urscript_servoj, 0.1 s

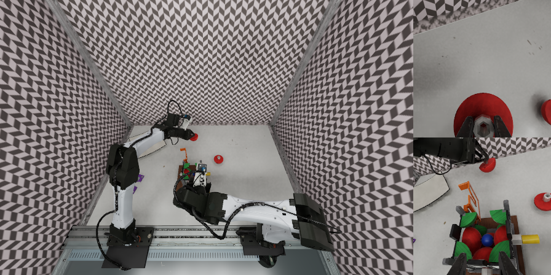R joints 77 83 56 -21 54 59, 214 1 209, 88 19 -44, 7 -96 -28, 30. L joints -20 127 105 -25 22 0, 527 43 137, 47 -58 -67, -56 -78 29, 19. Camera -45 -55 799, 63 1 -77, 0 -100 -1
servoj([1.3388, 1.4468, 0.9811, -0.3646, 0.9491, 1.0332]) # right
rq_move(172) # right
servoj([-0.3536, 2.2096, 1.8239, -0.4281, 0.3766, -0.0056]) # left
rq_move(202) # left

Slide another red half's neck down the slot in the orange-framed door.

servoj([1.2585, 1.3848, 1.0319, -0.4284, 0.7695, 0.8520]) # right
rq_move(171) # right
servoj([-0.3666, 2.0389, 1.6369, -0.2415, 0.3308, -0.2955]) # left
rq_move(241) # left
